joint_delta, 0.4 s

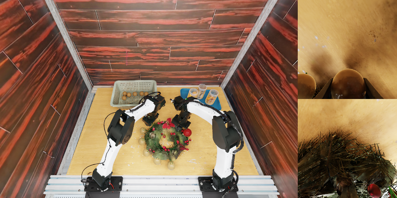R joints 25 113 85 -67 -13 63, 296 -123 67, -18 16 -97, -61 -79 -2, 0. L joints -38 131 108 -68 -10 -90, 367 62 46, 10 14 -98, 79 -61 -1, 48. Camera -126 55 892, 64 1 -77, 0 -100 -1

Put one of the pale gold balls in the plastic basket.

R500527470542519498501 L528501531475502530494
